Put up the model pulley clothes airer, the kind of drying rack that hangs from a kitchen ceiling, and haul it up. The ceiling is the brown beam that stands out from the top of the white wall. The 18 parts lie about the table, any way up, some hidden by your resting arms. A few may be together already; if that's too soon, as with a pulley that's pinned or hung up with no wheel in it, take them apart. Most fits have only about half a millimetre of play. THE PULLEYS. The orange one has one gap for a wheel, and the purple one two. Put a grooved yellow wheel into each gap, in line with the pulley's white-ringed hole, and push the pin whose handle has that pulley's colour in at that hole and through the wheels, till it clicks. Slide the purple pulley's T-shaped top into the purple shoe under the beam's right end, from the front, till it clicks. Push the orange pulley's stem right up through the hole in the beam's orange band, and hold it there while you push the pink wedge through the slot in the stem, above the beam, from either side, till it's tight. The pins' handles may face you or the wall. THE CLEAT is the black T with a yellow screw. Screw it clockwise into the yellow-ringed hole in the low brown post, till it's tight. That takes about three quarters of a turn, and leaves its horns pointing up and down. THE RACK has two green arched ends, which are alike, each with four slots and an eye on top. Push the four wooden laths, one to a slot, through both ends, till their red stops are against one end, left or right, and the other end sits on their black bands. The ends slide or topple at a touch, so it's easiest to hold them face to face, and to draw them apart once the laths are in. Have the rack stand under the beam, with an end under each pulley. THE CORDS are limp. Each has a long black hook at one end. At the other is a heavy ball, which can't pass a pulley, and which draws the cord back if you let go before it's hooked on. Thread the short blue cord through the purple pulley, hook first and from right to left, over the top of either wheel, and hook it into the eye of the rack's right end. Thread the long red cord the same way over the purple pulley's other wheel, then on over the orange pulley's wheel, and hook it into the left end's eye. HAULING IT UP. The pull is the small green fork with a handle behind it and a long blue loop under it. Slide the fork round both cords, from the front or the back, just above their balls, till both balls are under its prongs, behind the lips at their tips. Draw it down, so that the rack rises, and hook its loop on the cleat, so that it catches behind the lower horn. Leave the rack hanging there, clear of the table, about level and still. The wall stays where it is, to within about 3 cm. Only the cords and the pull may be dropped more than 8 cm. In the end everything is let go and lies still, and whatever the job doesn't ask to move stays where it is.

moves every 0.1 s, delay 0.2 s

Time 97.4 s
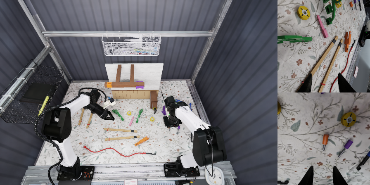C551 R557709342507599508600493502030 L458703354569570482550436442040

R494522520509505506500
R493511519509502505500
R494502518508501504500
R494497517508501504500
R495496513506501504500
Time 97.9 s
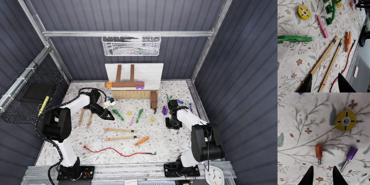C551 R558717343505599511600496494030 L458703354569570482550436442040

R495496511505501504500
R495496510505500504500
R496497509504500503500
R497497507503500502500
R498497504
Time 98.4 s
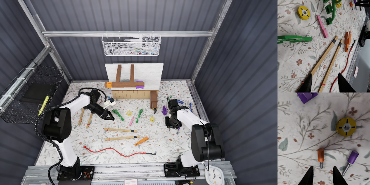C551 R557717346503599514600498493030 L458703354569570482550436442040

R499498503
R500498502
R500498502
R501498501
R501498501
R500498501
R500498501
R500498501
R500498501
R500498501
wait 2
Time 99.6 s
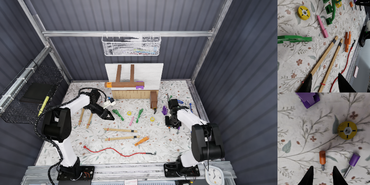C551 R557717347501599516600500493030 L458703354569570482550436442040

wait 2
R500503500500497500500
R499507501500495500500
R499512501500495500500
R499516502500496500500
R499518500499496500500
R500521497498497500500
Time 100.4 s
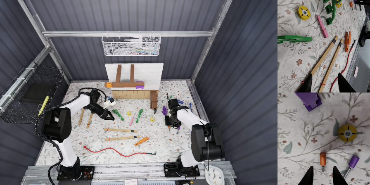C551 R557717348501598518600500495030 L458703354569570482550436442040

R500521495497498500500
R500520496
R500519496
R500519495
R500516494
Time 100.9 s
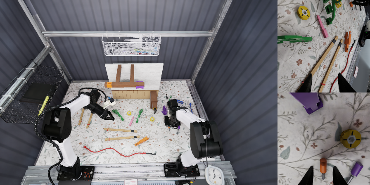C551 R557721350501598519600500497031 L458703354569570482550436442040

R500514493
R500512493
R500512493497499500500
R501512492497499500500
R500510493497499500500
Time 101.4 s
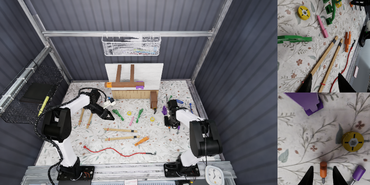C551 R557722350501598519600500497031 L458703354569570482550436442040

R500506496
R500502500
hold
hold
hold
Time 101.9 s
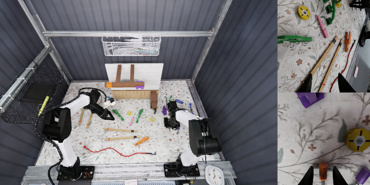C551 R557724349500599517600500498031 L458703354569570482550436442040

hold
hold
R500500498501500500500
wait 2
R500499500501500500470
R500499500501500500470
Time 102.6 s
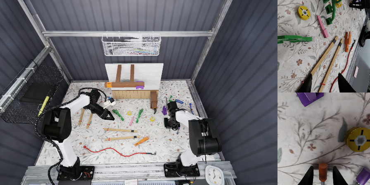C551 R557725348500599517600500498031 L458703354569570482550436442040

R502499499501500499488
R502499499501500499488
R502499499500500499488
R502485499
R502471500
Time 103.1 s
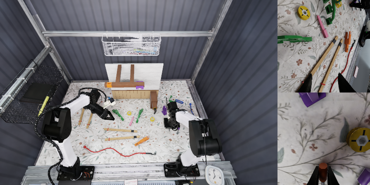C551 R556725348499598518600501498013 L458703354569570482550436442040

R500464503500505499490
R499461509501511500490
R498466508500515500490
R499470504498518501490
R498476503498520501490
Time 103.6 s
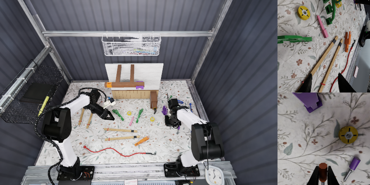C551 R557715349501598517600501491013 L458703354569570482550436442040

R498480504498521501490
R497483505498522501490
R497485506498523501490
R497488507498523501490
R498492507498523501490
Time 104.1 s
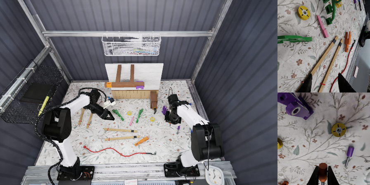C551 R556708350503599515595502469013 L458703354569570482550436442040

R498493507497523500490
R498492508498523500490
R497492508498523500490
R498493507499524500490
R498494507498524500490
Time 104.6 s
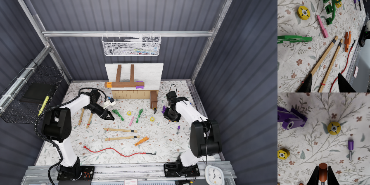C551 R556706353505599512584502445013 L458703354569570482550436442040

R498495507498524500490
R498496508499523499490
R498497507499523499490
R498497507499523498490
R498497508499523498490
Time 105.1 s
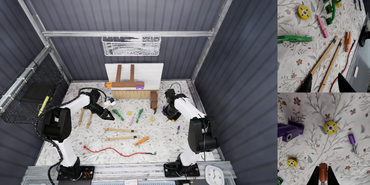C551 R555706355507599508566501425013 L458703354569570482550436442040

R498498508499523498490
R499499507500523498490
R499500506500524497490
R499500506500524497490
R498500508499523497490
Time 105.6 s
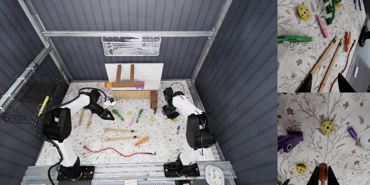C551 R554706357509599506547501411013 L458703354569570482550436442040

R499501508499523497490
R499502507499523497490
R499503506499523496490
R499505506500523496490
R499507507500523496490
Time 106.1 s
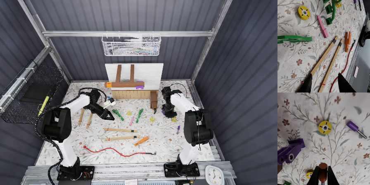C551 R554708359512599502519500402013 L458703354569570482550436442040

R500508506500523496490
R499509508500523496490
R499515507501519496490
R499520506501515496490
R500522505501511497490
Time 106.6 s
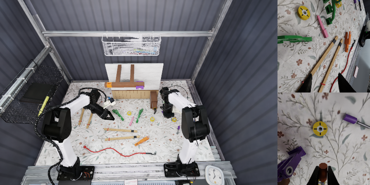C551 R553712361514599498493499400013 L458703354569570482550436442040

R500521503500508497490
R501520501499505497490
R501517501499503497490
R501515500499502497490
R501514500499502497490
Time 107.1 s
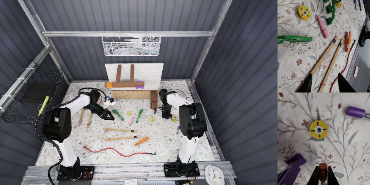C551 R553718362515599498485500401013 L458703354569570482550436442040

R501513500499501497490
R501512499499501497490
R501511499498501497490
R501510498498501497490
R501510498498501497490
